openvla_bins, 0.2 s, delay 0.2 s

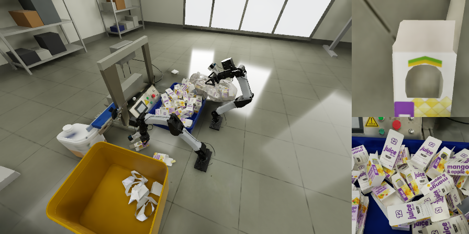R 261 -301 1131, -76 12 64, 39 -69 60, 95. L -263 193 1132, -12 78 61, -52 -58 63, 62. Camera 1017, 0 -71 -70

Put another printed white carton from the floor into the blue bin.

128 128 128 128 128 128 255 128 134 133 128 129 127 167
